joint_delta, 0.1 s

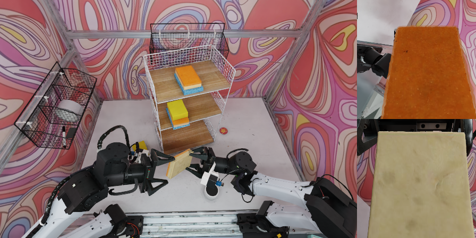R joints 47 71 24 63 -38 -50, 164 19 276, 8 98 21, 50 -22 84, 56. L joints -45 41 59 -45 27 -101, 111 84 314, 23 -88 -41, 49 -26 83, 91. Camera -107 51 857, 62 -1 -78, -2 -100 0

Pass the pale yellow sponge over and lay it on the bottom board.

R499500500500500500489 L477508485547451477500
